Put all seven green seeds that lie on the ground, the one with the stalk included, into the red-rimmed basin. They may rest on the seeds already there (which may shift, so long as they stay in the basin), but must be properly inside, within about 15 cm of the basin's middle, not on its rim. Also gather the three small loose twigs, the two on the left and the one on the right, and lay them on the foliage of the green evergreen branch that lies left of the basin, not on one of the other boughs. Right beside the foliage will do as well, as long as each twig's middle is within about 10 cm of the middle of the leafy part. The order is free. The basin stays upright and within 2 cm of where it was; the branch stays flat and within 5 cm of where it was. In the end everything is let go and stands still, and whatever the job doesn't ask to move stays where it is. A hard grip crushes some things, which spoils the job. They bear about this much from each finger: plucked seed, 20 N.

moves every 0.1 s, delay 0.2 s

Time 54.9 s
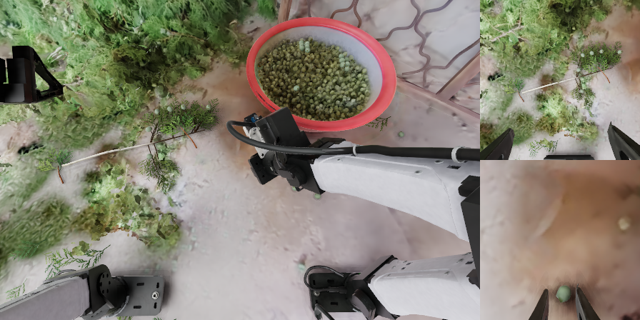C567 R512638306474588540584500555023 L423564300501589545600498503092

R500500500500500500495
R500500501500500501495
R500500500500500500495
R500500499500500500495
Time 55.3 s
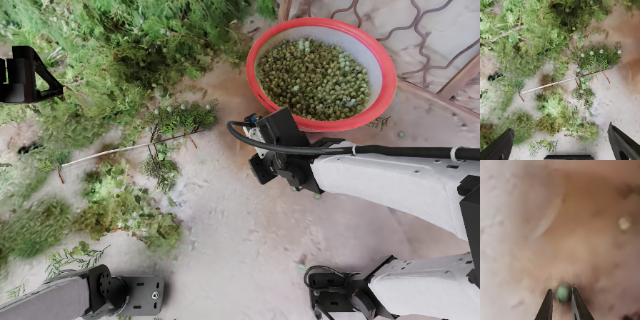C567 R511638307474588541584500555016 L423564300501589545600498503092

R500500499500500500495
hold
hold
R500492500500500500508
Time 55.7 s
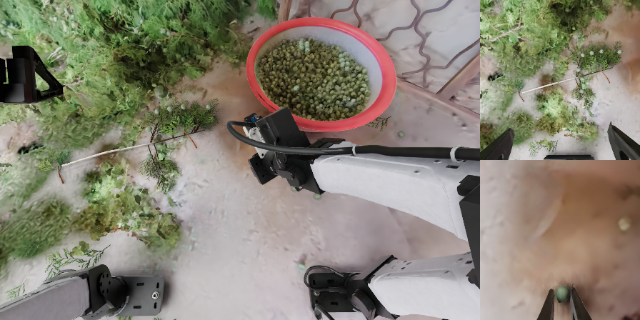C567 R511638306474588541584500555015 L423564300501589545600498503092

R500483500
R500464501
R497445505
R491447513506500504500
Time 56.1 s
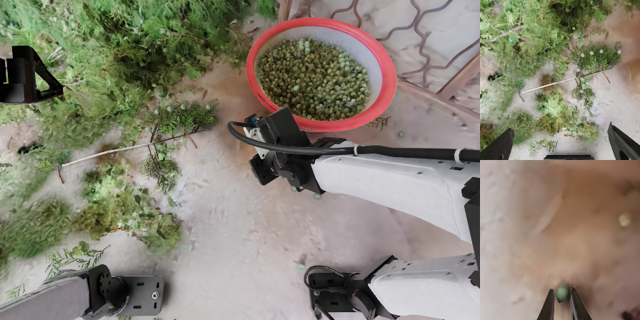C567 R514637303477591535584500555015 L423564300501589545600498503092

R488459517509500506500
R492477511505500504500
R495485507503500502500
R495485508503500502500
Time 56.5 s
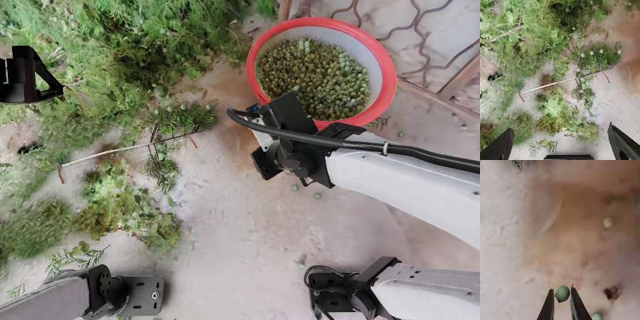C567 R513628305476589538584500555015 L423564300501589545600498503092

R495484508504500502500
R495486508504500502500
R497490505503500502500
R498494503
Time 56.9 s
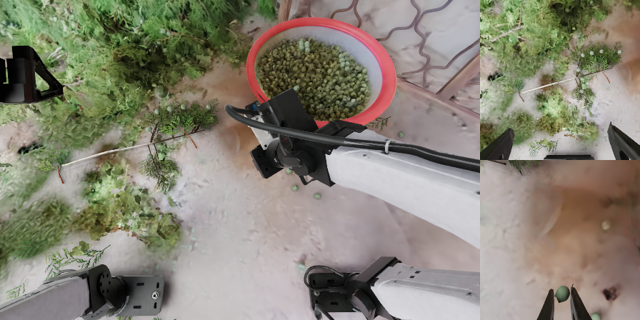C567 R512626306475588539584500555015 L423564300501589545600498503092

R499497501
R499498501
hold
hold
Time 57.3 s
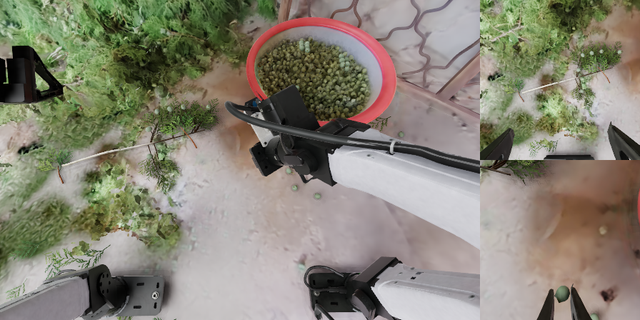C567 R511624306474588541584500555015 L423564300501589545600498503092

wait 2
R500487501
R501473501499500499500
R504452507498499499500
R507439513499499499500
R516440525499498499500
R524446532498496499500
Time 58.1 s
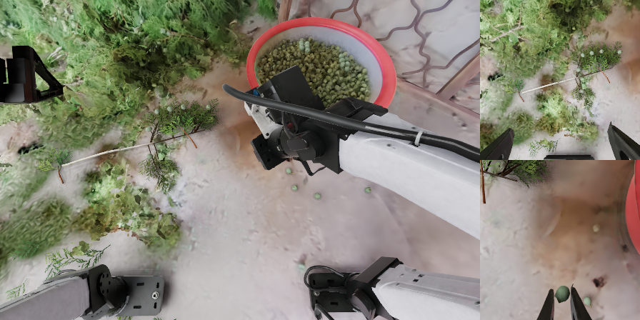C567 R513611307477590537584499554015 L423564300501589545600498503092

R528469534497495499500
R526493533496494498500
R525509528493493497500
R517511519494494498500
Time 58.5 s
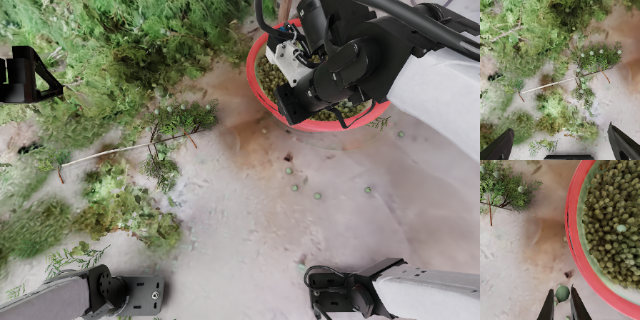C567 R523593319478590538585499553015 L423564300501589545600498503092

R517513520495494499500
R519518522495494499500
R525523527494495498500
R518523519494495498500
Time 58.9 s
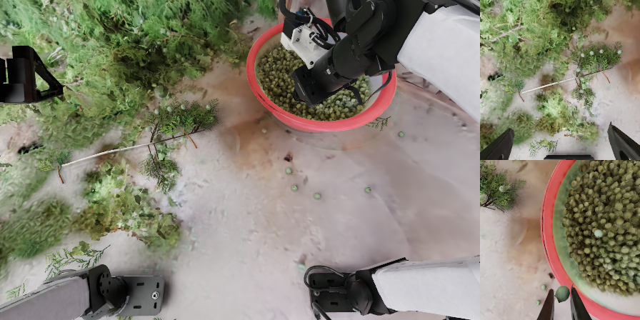C567 R531594327479591535584498555015 L423564300501589545600498503092

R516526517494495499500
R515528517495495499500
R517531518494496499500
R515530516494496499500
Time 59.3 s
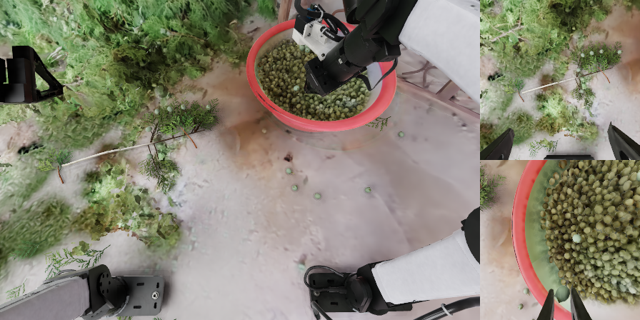C567 R538599334480593532583498556015 L423564300501589545600498503092

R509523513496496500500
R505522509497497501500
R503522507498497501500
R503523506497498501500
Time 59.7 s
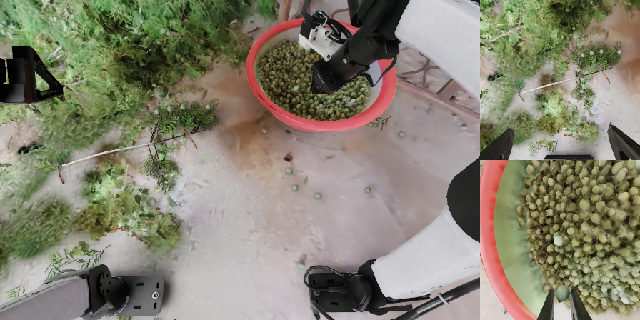C567 R543604338481594529581498558015 L423564300501589545600498503092

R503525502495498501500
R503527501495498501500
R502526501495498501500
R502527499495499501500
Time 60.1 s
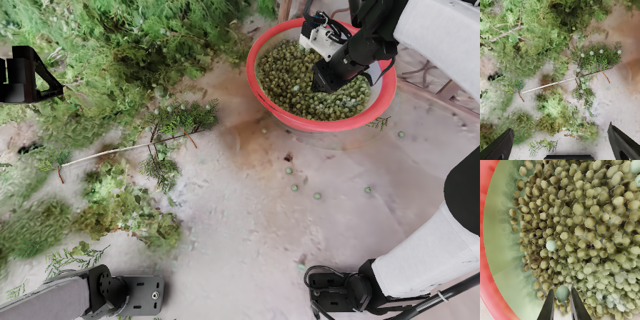C567 R544606340481594530581498559015 L423564300501589545600498503092

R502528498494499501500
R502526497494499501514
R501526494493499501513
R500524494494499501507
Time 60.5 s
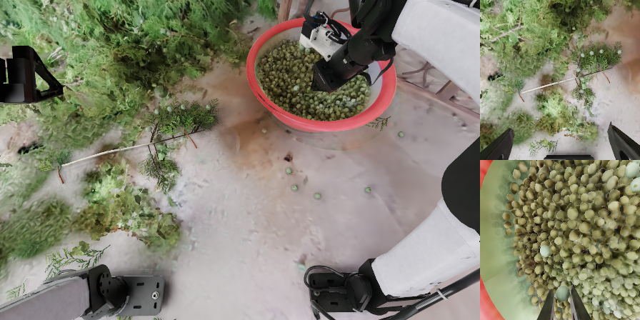C567 R544607342481593531581497559024 L423564300501589545600498503092

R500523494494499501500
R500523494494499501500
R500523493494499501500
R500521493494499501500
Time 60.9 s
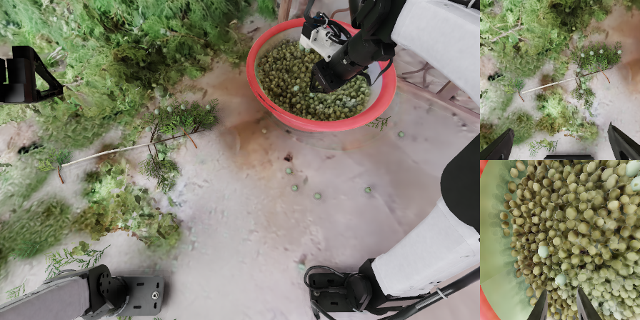C567 R544609342481594530581498559027 L423564300501589545600498503092

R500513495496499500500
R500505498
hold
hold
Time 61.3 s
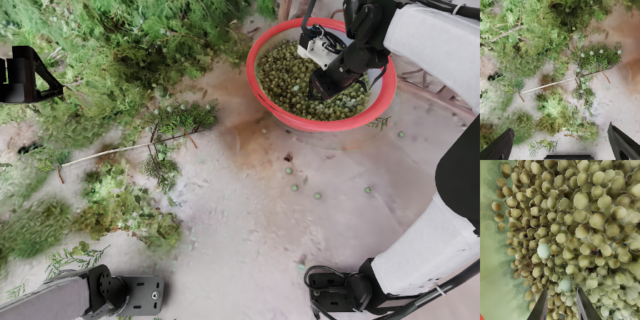C567 R544613340480595526580501560027 L423564300501589545600498503092

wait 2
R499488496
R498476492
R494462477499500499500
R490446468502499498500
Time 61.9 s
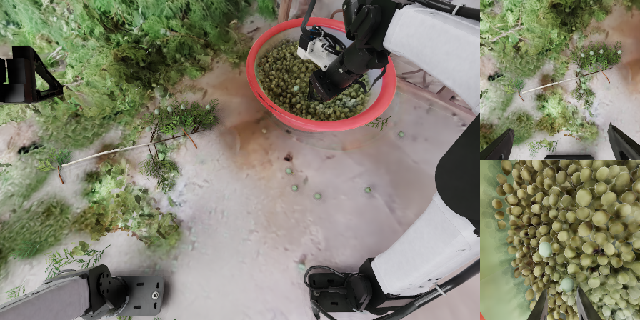C567 R545614338480596521580503560027 L423564300501589545600498503092

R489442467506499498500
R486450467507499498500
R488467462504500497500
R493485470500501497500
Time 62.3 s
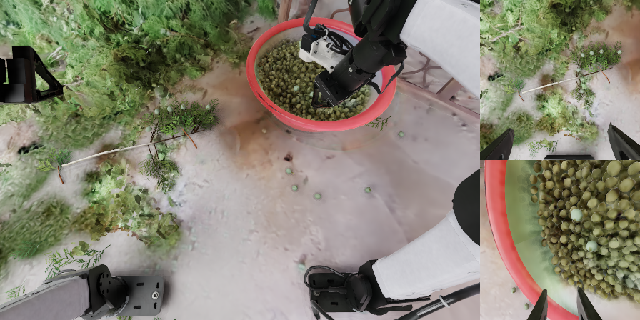C567 R542601327480596520579503562027 L423564300501589545600498503092

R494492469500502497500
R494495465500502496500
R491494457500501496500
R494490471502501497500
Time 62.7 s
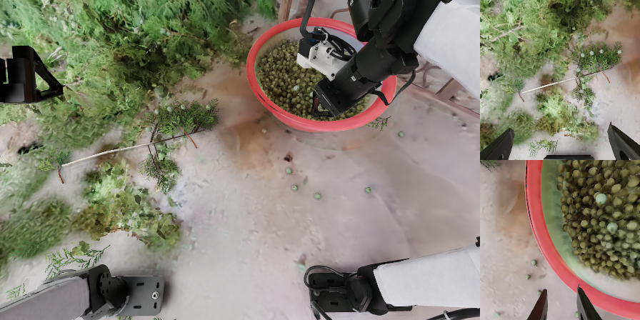C567 R539600315482597517578504562027 L423564300501589545600498503092

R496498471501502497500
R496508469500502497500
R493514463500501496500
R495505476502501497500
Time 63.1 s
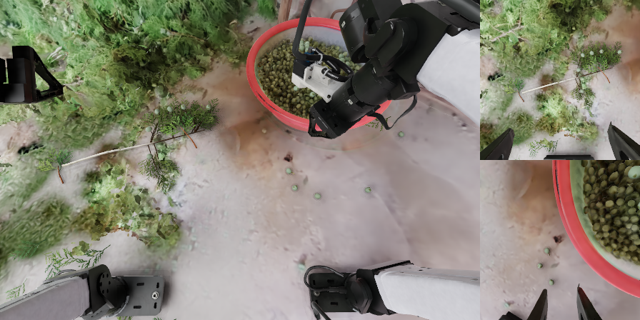C567 R537602304484598514577504563027 L423564300501589545600498503092

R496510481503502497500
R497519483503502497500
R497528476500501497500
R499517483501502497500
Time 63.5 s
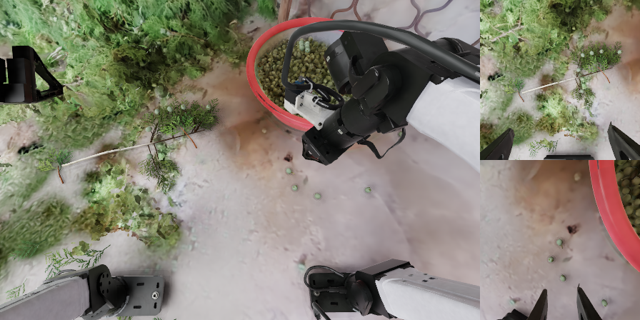C567 R534610294485598513576503565027 L423564300501589545600498503092

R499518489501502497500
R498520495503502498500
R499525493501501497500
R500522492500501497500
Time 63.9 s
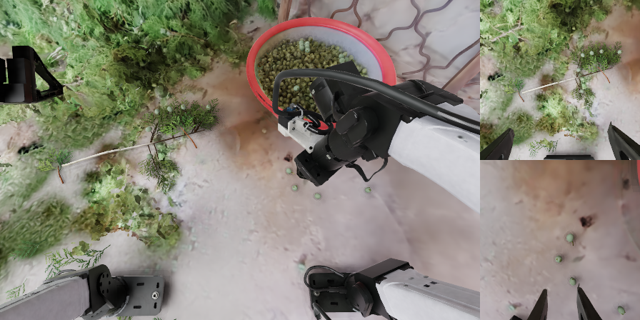C567 R533618291486598511576503565027 L423564300501589545600498503092

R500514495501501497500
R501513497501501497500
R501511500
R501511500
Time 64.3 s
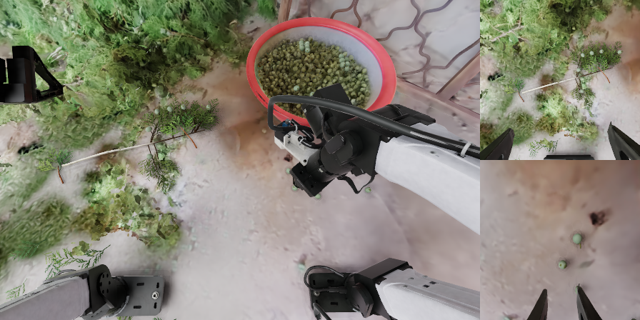C567 R533624288487599511576503565027 L423564300501589545600498503092

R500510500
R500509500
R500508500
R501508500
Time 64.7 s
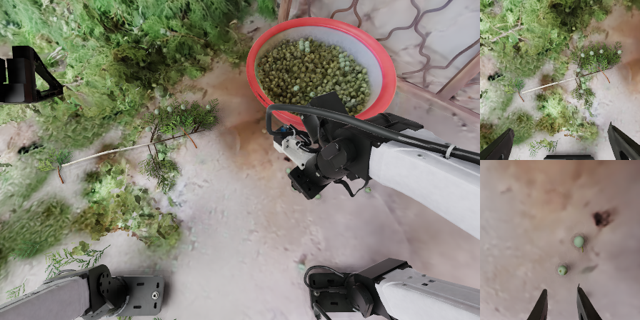C567 R533628288487599511576503565027 L423564300501589545600498503092

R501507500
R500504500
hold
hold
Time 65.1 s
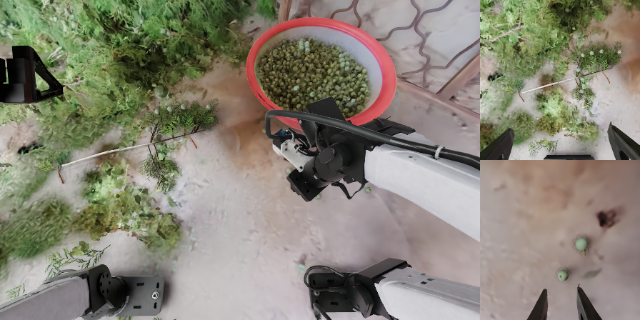C567 R533631288487599510576503565027 L423564300501589545600498503092

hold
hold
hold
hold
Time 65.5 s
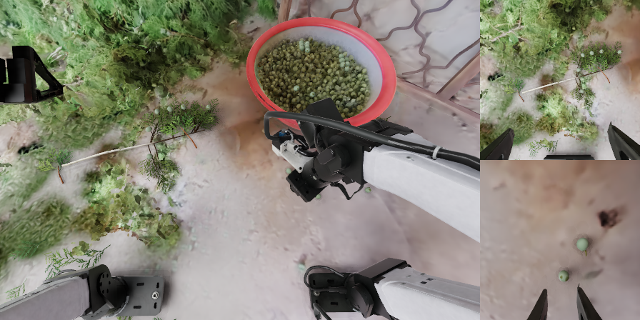C567 R533631288488599511576502565027 L423564300501589545600498503092

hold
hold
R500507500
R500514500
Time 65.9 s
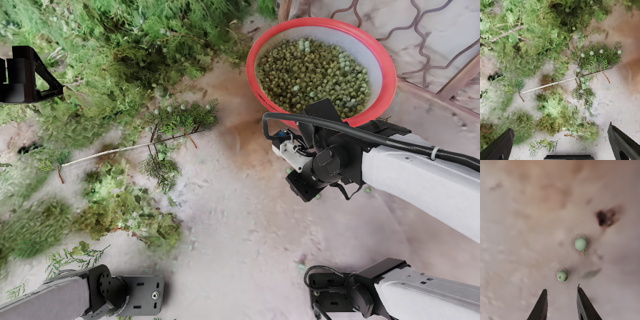C567 R533631288489599512577500564027 L423564300501589545600498503092

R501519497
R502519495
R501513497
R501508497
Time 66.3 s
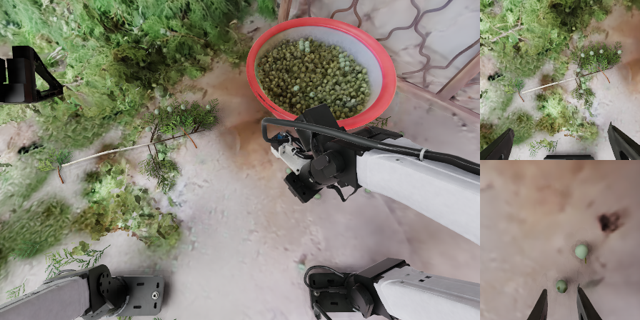C567 R533636289489599513577500564027 L423564300501589545600498503092

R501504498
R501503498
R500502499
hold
